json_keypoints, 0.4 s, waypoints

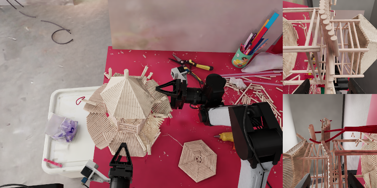R 405 -80 159, 9 100 -1, -2 0 -100, 57. L 204 35 160, 100 -9 0, 0 -1 100, 57. Camera -14 -7 887, 50 -2 -87, -1 -100 1
{"right": {"points": [394.6, -199.8, 159.6, 405.9, -80.1, 197.3, 404.8, -80.4, 120.6]}, "left": {"points": [84.7, 45.5, 160.8, 204.3, 34.4, 199.0, 204.1, 35.5, 121.9]}}

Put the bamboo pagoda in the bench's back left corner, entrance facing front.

{"right": {"points": [394.6, -199.8, 159.4, 405.5, -80.2, 168.6, 405.1, -80.3, 148.6]}, "left": {"points": [84.8, 45.1, 160.1, 204.5, 35.5, 169.9, 204.4, 35.8, 149.9]}}
